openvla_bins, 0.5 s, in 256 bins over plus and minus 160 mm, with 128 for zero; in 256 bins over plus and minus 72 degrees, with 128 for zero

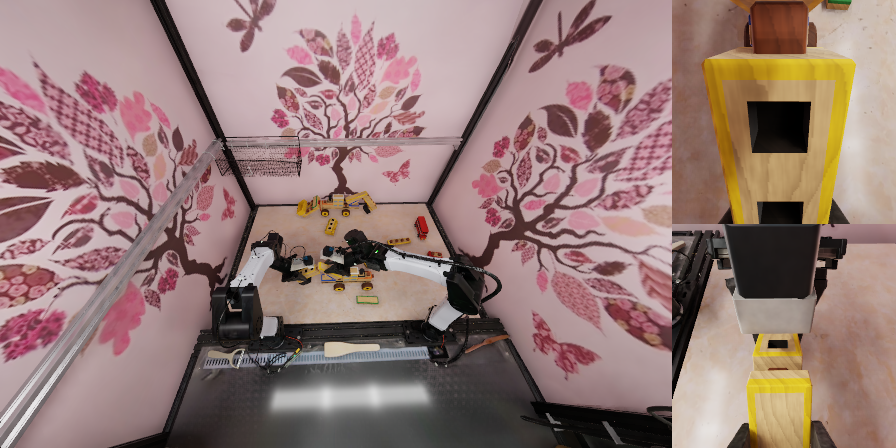R -35 176 765, -82 38 42, -2 -77 64, 31. L -137 217 806, 61 50 61, 3 76 -65, 31. Camera 871, 0 -64 -77

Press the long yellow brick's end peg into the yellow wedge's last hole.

128 128 128 128 128 128 0 126 127 128 128 127 129 0
